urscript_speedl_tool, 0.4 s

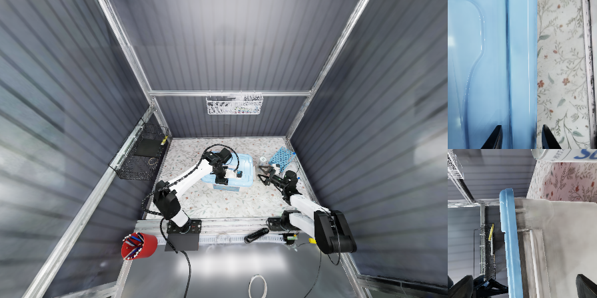R 236 734 407, -74 17 65, 12 99 -12, 92. L 14 709 329, 34 94 -5, -12 -1 -99, 35. Camera 902, 0 77 63, 100 0 0

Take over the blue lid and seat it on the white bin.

speedl(in_tool([0.000, 0.000, 0.000, 0.00, 0.00, 0.00]), a=5) # right
rq_move(0) # right
speedl(in_tool([0.019, 0.012, -0.059, -0.05, 0.04, -0.09]), a=5) # left
rq_move(156) # left
